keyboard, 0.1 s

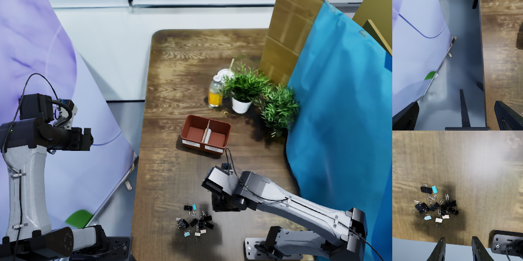R 99 797 233, -13 98 17, 99 12 5, 33. L -371 652 386, 0 89 46, 100 0 0, 92. Camera 965, 1 84 55, 100 -1 0

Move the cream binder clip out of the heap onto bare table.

R> a19 f13 s13 k2 j1 x1
